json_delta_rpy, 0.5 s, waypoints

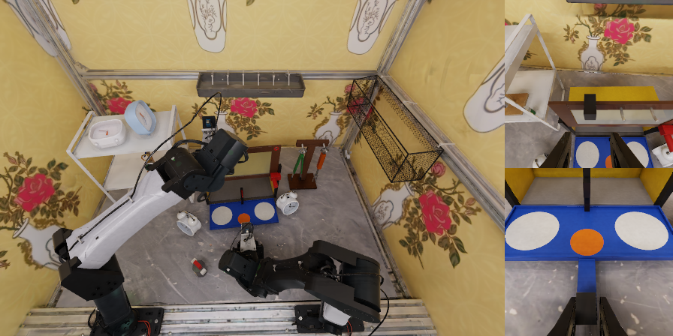R 240 -53 35, 84 9 -54, 10 -99 0, 21. L 363 33 361, 86 10 -50, 10 -99 -2, 39. Camera -63 -63 801, 65 -2 -76, -2 -100 1

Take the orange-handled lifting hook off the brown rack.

{"right": {"position": {"x": -11.3, "y": -9.0, "z": 9.6}, "rotation": {"roll": -2.1, "pitch": -0.6, "yaw": -0.9}, "grip": 0.43}, "left": {"position": {"x": -0.1, "y": 0.0, "z": 0.0}, "grip": 0.44}}
